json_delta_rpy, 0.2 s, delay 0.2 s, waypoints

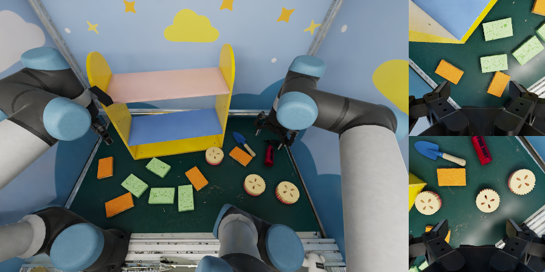R 327 -307 318, -2 1 -100, -69 -73 0, 85. L 330 311 328, 2 0 -100, -64 -77 -1, 85. Camera -49 -58 800, 63 -1 -78, 0 -100 2

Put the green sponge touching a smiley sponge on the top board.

{"right": {"position": {"x": -14.4, "y": 28.0, "z": -20.1}, "rotation": {"roll": -1.5, "pitch": -2.0, "yaw": 4.5}}}
